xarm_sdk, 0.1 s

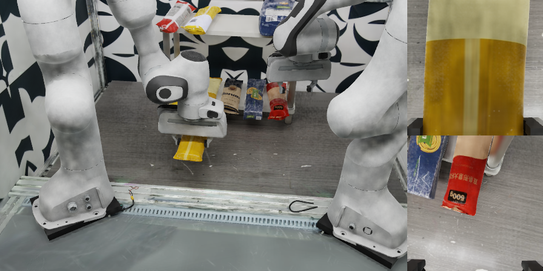R 381 -219 211, -1 0 -100, 23 -97 0, 77. L 176 93 117, 4 3 -100, 1 -100 -3, 72. Camera -879 -59 826, 84 9 -54, 11 -99 0
right.set_servo_cartesian([380.9, -218.8, 210.9, -179.8, 0.3, 13.2])
right.set_gripper_position(838)
left.set_servo_cartesian([175.6, 93.1, 117.4, -178.2, -2.4, 0.4])
left.set_gripper_position(780)

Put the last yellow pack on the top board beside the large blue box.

right.set_servo_cartesian([380.8, -218.8, 210.9, -179.7, 0.3, 13.2])
right.set_gripper_position(850)
left.set_servo_cartesian([174.5, 93.1, 126.8, -178.1, -2.4, 0.2])
left.set_gripper_position(339)
